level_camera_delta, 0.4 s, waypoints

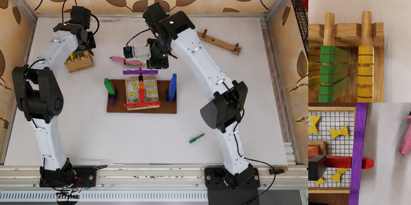R -17 682 385, -34 94 4, -11 -8 99, 21. L -312 776 533, -29 86 43, 93 16 32, 23. Camera 856, 0 94 33, 100 0 0

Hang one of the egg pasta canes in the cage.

R500500500500500500501 L502499504502502499501
